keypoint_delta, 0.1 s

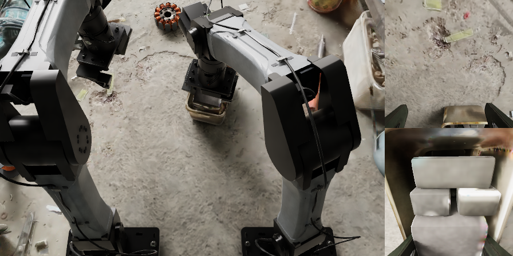R 33 653 343, 0 100 2, 96 1 -29, 68. L -185 576 372, 2 100 0, 28 -1 96, 92. Camera 724, -1 93 36, 100 1 0

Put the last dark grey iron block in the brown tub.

R500513501541500482463498507 L500500500501500504499500496
